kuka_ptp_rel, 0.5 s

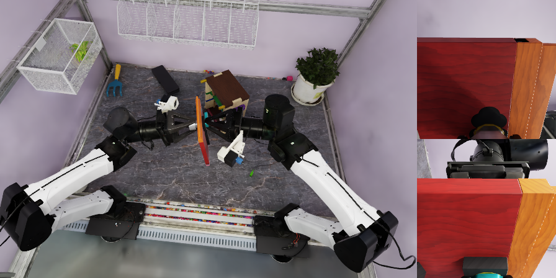R joints 36 62 58 -9 -49 -101, 197 -14 357, 11 98 -14, -1 15 99, 21. L joints -32 54 34 31 47 -98, 192 39 350, 17 -98 14, -2 13 99, 28. Camera -160 -30 888, 50 3 -87, 10 -100 2

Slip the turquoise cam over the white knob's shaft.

R: PTP_REL {A1 -0.14, A2 0.14, A3 0.00, A4 0.12, A5 -0.12, A6 -0.04}
R: GRIP(0.0)
L: PTP_REL {A1 0.02, A2 0.22, A3 -0.49, A4 1.49, A5 -0.08, A6 -0.01}
L: GRIP(0.0)
